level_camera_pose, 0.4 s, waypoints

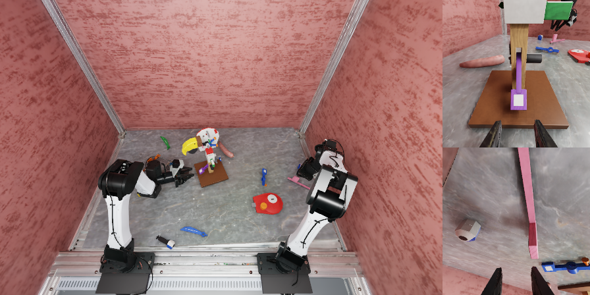R 399 809 508, -18 93 33, -67 13 -73, 26. L -154 833 521, 92 16 35, 35 1 -94, 32. Camera 889, 0 77 64, 100 0 0
R600702377482593533433513427026 L462708380592516535535501406032

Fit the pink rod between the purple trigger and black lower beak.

R599706373477594523427499431025 L462708380593516534534501406031
